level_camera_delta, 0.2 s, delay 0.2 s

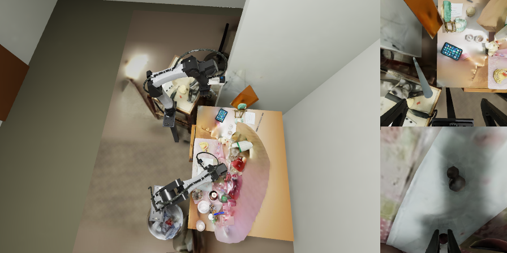R 106 1214 71, -3 100 -2, 89 4 46, 12. L 119 937 558, 45 89 -3, -6 0 -100, 93. Camera 1236, 0 94 33, 100 0 0

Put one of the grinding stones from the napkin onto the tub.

R470448459500498497496
